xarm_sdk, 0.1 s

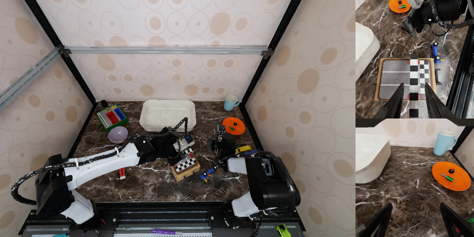R 389 -301 71, 87 -4 -50, -1 -100 6, 92. L 244 -83 165, 28 -58 -77, -90 -43 -1, 39. Camera -58 -53 795, 64 -2 -77, -1 -100 1
right.set_servo_cartesian([389.4, -301.2, 71.4, 173.4, -59.8, 5.2])
right.set_gripper_position(850)
left.set_servo_cartesian([244.4, -82.8, 165.0, -179.5, -39.9, -64.9])
left.set_gripper_position(362)

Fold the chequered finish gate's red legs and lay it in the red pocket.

right.set_servo_cartesian([389.5, -301.3, 71.6, 173.4, -59.8, 5.2])
left.set_servo_cartesian([248.2, -89.4, 160.6, -179.4, -40.6, -64.9])
left.set_gripper_position(369)
